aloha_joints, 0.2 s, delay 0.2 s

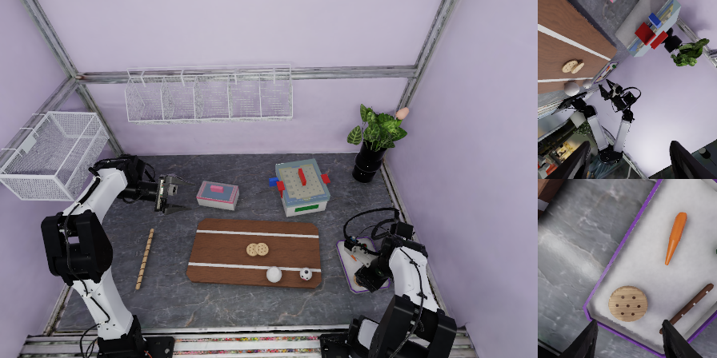R joints -26 69 40 -56 -10 -66, 183 -357 44, 15 14 -98, 65 -76 -1, 57. L joints 5 112 95 -75 71 -41, 375 174 210, 5 -95 -32, 71 -19 68, 69. Camera -118 -63 881, 64 -1 -77, -2 -100 -1
[0.083, 1.957, 1.658, -1.311, 1.240, -0.724, 0.75, -0.445, 1.211, 0.692, -0.970, -0.182, -1.156, 0.62]

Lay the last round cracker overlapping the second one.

[0.083, 1.957, 1.658, -1.311, 1.240, -0.724, 0.77, -0.443, 1.233, 0.616, -0.870, -0.186, -1.153, 0.63]
